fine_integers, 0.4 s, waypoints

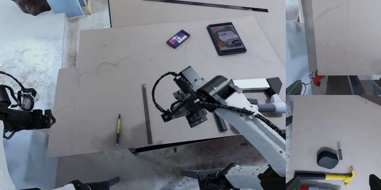R 273 -152 195, 17 3 -98, 93 33 17, 93. L 280 420 197, 19 0 -98, 0 -100 0, 92. Camera 80 26 791, 42 -2 -91, -10 -100 -2
27331,-15174,19489,17344,24612,1824,9292,27953,42031,19683,31254,-4,3043,9205

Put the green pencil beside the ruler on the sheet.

26861,-17886,20755,18073,23635,1708,9398,27948,42018,19687,31249,-10,3049,9254
